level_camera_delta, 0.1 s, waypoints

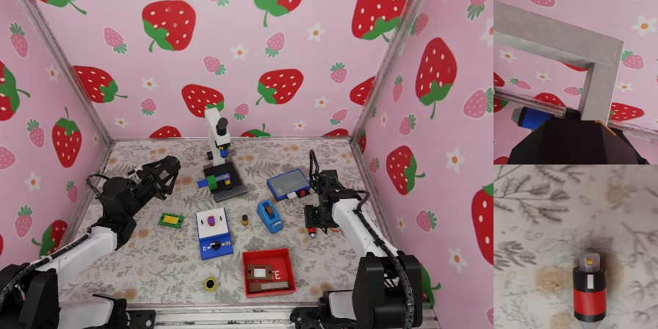R 222 789 415, -2 96 27, 100 2 1, 50. L -241 630 516, 53 3 85, -23 -96 17, 56. Camera 884, 0 77 64, 100 1 0

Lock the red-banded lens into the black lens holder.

R503515485490500498501 L500500500500500501459
